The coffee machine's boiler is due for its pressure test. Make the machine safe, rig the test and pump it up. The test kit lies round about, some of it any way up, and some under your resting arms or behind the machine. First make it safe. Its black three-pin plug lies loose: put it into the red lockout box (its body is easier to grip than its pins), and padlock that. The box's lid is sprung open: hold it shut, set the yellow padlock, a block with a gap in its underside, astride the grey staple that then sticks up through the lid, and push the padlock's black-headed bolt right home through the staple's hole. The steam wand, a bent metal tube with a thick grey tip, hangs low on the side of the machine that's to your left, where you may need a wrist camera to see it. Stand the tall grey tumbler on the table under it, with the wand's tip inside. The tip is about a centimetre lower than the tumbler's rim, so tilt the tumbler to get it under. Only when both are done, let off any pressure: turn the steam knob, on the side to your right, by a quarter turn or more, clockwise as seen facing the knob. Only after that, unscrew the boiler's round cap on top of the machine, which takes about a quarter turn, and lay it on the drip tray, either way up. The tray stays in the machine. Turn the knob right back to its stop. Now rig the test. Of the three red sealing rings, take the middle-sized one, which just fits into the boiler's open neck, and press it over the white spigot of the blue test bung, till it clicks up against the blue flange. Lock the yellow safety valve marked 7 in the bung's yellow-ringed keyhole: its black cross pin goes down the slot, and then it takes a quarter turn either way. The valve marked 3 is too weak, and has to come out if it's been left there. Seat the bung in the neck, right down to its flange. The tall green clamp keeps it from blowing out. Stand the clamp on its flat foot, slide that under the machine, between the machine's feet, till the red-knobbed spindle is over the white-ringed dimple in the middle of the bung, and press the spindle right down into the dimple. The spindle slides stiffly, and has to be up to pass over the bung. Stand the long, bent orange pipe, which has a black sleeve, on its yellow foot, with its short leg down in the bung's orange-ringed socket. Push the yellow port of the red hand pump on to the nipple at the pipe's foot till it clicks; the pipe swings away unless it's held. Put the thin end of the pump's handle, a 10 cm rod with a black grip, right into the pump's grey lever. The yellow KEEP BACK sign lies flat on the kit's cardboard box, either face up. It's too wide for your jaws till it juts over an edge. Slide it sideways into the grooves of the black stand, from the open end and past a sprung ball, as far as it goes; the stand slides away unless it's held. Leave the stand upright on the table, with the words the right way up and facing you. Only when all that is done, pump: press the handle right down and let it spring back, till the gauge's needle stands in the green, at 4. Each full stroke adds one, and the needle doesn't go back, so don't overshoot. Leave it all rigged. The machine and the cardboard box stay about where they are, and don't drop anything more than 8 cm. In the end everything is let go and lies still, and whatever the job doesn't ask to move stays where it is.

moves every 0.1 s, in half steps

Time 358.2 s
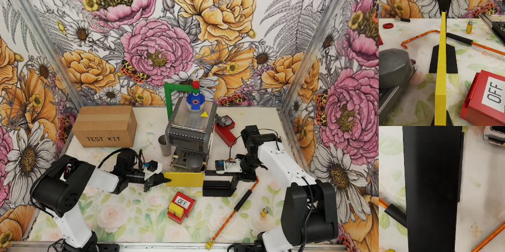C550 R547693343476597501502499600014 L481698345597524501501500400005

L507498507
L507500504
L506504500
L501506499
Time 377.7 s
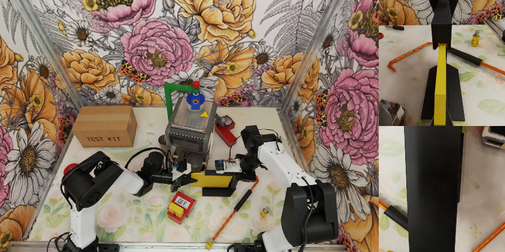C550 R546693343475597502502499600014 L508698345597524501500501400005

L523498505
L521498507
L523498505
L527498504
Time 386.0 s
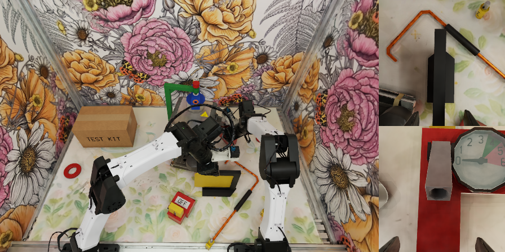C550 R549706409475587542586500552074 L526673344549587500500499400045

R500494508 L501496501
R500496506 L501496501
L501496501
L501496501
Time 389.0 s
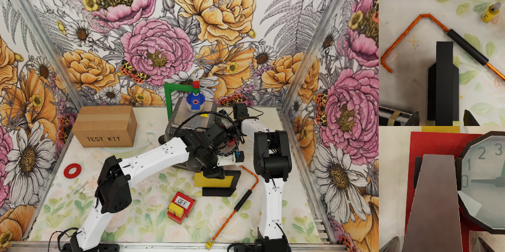C550 R546715414475586544586499552065 L533682345550586500499500400036

R500500500499500501460 L497502500499500501460
R500500500499500501460 L499500499500500500474
R501500499499500501460 L497500500500500500486
R501500499499500501460 L497500500500500500486
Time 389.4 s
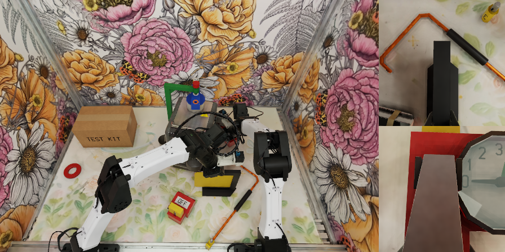C550 R546715415475586544586499552044 L533682345550586500499500400014

R501500499499500501460 L497500500500500500486
hold
hold
hold
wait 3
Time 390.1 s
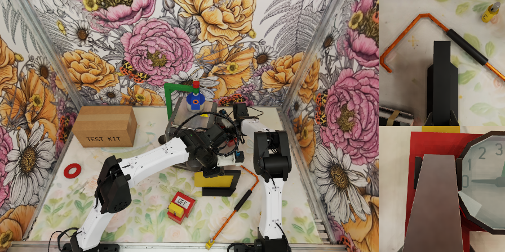C550 R546715415475586544586499552044 L532682345550586500499500400014

hold
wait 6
R498468496500502500490 L497482497
R501434493 L494462494501498499490
R515416484500516503490 L480440492
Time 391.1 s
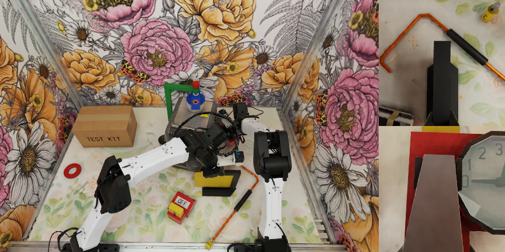C550 R546714414475588541586501551044 L532682345550586500499500400014

R531402477504528504490 L464416491501496499490
R539398474509536505490 L447394491503496497490
R543396481516540504490 L438376490506496494490
R547402498521538501490 L445372500510496490490
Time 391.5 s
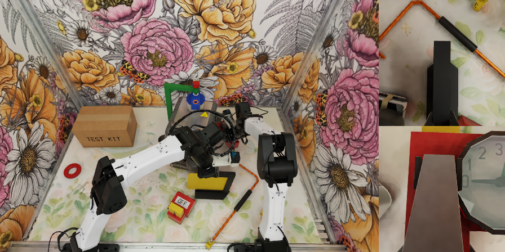C550 R548708406476590538592508539044 L525677341545589497500496400015

R552404503523542500490 L444370507511492486490
R557406499524544498490 L438378507510490487490
R548414505524538498490 L452398507510492487490
R552410500525540497490 L441406504510486490490
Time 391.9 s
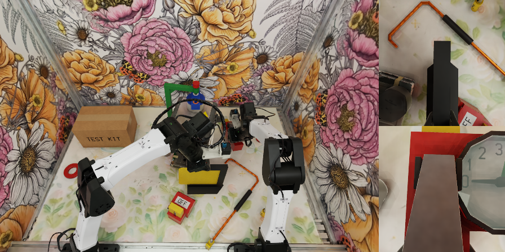C550 R553703401482590540597510522044 L517666342547588500504498400015

R554406499528544497490 L432416501508480491490
R548414502527538495490 L442430503507482493490
R550412500528540494490 L434430506508474491490
R549412498527544492490 L428432509510466490490
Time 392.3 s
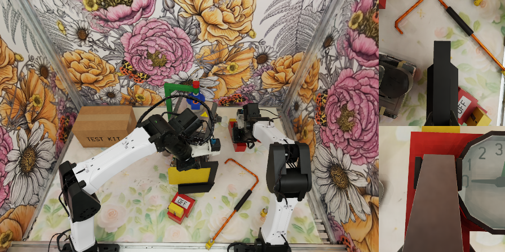C550 R557699396488590542599510506044 L507661340546589503513497401015

R544422498525538491490 L439440508510470490490
R545422491527540490490 L442436514512466487490
R544424484525544488490 L444436518514464486490
R539430468524548484490 L438446515511462488490
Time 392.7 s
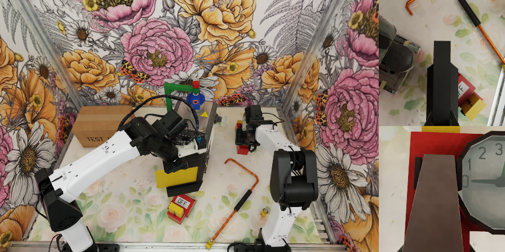C550 R561695390497590544599509489044 L497658339544589510527497404015

R539428465525550483490 L438444518511460488490
R530436454524552478490 L442444520514458488490
R524442446522552477490 L442450520514456488490
R523450436521556476490 L444454521514454488490
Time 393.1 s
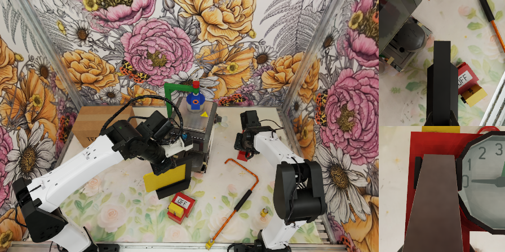C550 R561693380511590543595503469044 L486657338540590518544498410015

R525454430522556474490 L445454525514452488490
R530456451524548475490 L462454525514462488490
R530458454528544477490 L461456526515458490490
R529458456532542478490 L454460525515454490490
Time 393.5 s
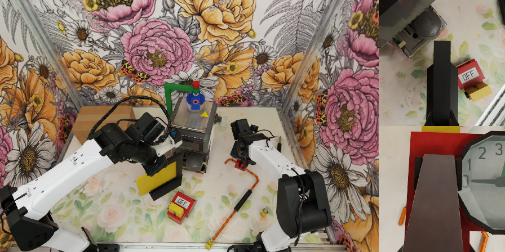C550 R560693369524589539588497453044 L479656339536590525559499420015

R522462451536536482490 L441464524515446490490
R516460457541528484490 L435462527515440490490
R504468465541518486490 L438462530517438491490
R489474471541510489490 L441466529517438491490
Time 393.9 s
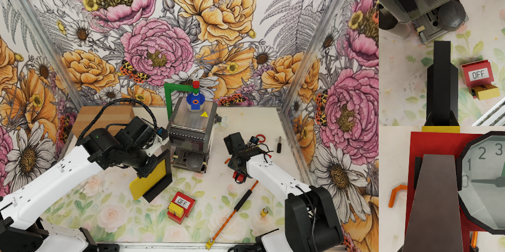C550 R557695357528586542585498447044 L471656339528590534577500436015

R471478475537502491490 L447470527515444493490
R463478478531498494490 L450472524515448493490
R463476484530496495490 L457468525515454493490
R460480484524494495490 L458468523515458493490
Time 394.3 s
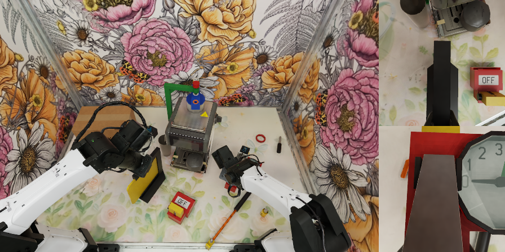C550 R547698349523586546589501454044 L465657340520590540589501454015

R459486480520492494490 L458468523515460495490
R454490478517490494490 L457470522515460495490
R454496473514488494490 L454470519514458497490
R456504471510488493490 L451472519514458497490
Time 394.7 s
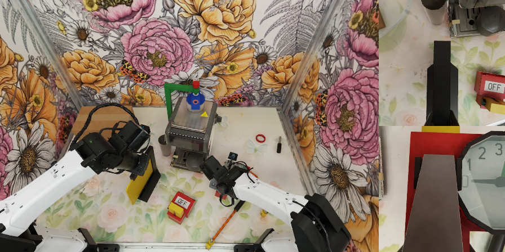C550 R536699342516587547593502464044 L460657341513589543595501468015

R463506475508490494490 L454470519514460497490
R461512477506488494490 L454472519516460498490
R457516475506488497490 L452472518516460498490
R456518477506486497490 L452474518516460498490
